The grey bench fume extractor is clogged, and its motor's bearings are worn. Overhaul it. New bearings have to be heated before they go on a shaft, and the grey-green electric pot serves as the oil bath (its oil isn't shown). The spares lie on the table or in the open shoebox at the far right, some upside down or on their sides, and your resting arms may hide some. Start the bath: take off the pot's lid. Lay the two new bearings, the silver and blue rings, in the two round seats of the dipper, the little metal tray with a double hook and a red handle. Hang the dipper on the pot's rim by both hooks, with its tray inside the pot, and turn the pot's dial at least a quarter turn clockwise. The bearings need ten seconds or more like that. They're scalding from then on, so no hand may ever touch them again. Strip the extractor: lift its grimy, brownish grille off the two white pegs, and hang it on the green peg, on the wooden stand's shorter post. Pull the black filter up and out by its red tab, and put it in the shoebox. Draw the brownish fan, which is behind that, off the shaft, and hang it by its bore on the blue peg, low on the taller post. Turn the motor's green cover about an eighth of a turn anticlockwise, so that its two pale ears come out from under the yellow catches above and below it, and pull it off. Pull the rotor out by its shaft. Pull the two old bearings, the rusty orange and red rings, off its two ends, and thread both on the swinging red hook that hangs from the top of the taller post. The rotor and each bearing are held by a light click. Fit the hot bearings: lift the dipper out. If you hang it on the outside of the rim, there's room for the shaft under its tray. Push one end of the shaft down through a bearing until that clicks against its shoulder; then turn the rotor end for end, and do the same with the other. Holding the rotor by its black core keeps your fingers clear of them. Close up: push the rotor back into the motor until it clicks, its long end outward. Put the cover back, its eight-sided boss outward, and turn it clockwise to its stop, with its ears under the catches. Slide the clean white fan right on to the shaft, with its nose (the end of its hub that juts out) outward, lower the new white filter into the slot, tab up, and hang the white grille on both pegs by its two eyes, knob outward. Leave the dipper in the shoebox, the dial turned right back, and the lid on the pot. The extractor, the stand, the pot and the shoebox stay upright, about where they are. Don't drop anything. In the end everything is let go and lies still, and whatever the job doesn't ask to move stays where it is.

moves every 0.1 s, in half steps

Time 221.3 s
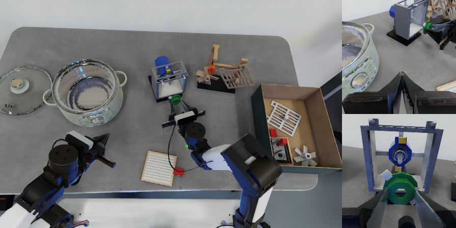C564 R514689355468510594595500532036 L460670310542547578587501452000

R485466548528504512490
R489480544513502504490
R491492542
R490500535
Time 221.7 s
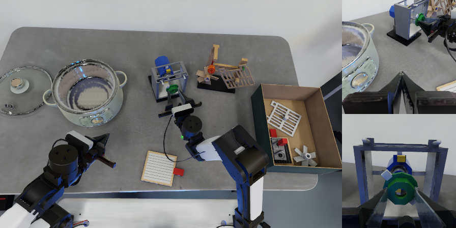C564 R512685363470500595595501530036 L460670310542547578587501452000

R492506530
R495506515
R500506506
R500504500
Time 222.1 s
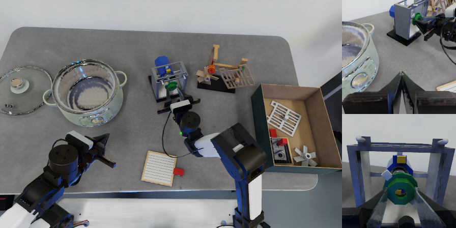C564 R511686366470501595595501530036 L460670310542547578587501452000

hold
hold
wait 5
R499500504
R496498510499500496490
